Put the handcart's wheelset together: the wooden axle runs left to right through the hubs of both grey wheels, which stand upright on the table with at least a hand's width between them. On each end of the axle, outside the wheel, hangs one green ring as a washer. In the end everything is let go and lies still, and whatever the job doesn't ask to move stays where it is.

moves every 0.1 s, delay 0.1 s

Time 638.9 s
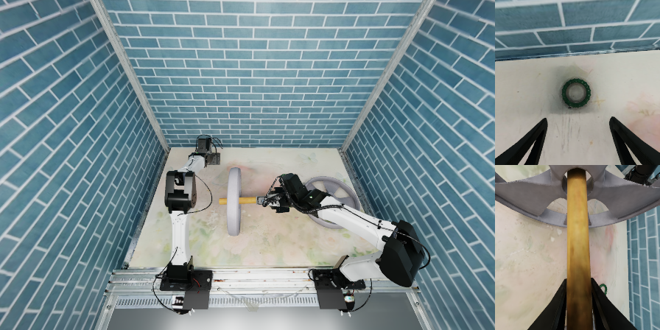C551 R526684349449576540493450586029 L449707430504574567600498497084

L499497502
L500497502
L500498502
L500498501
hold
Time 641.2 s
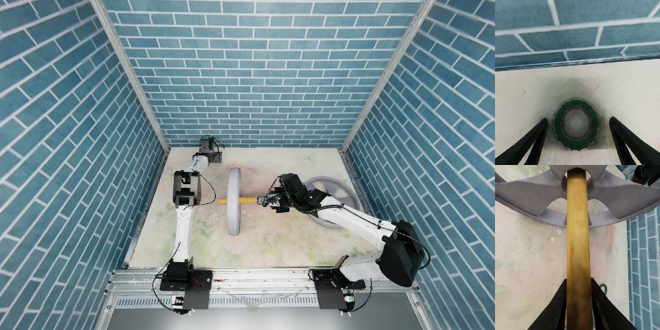C551 R526684349449576540493450586029 L449717442503572570600499496084

L497504498498500500495
L498502499499500499495
L499500499499500499493
L501499500500500500493
L502499501500500500493
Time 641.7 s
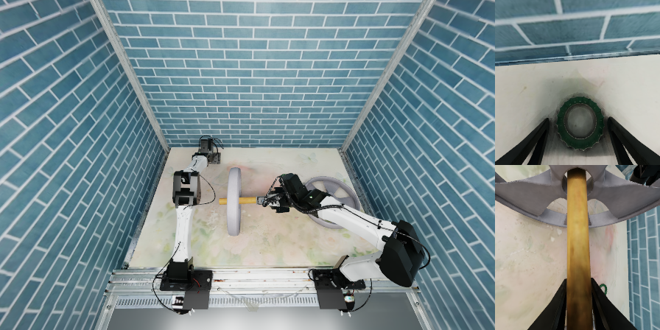C551 R526684349449576540493450586029 L448719441503574568600499497076

L503499501500500500493
L502499501501500500493
L502500500500500500493
L502501499500500500493
L502501499500500500493
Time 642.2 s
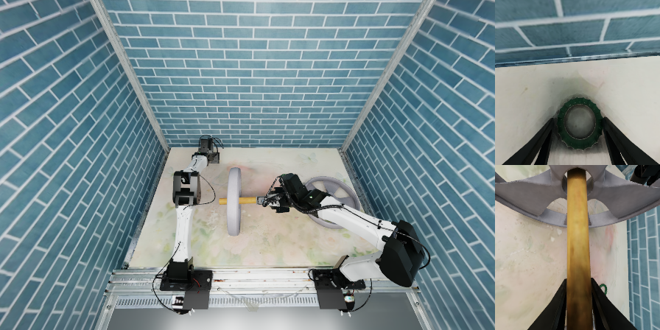C551 R526684349449576540493450586029 L448718441503573568600499497064

L501501499500500500493
L500501499500500500493
L500501499500500500495
L500501499500500500495
L499495498500498497506
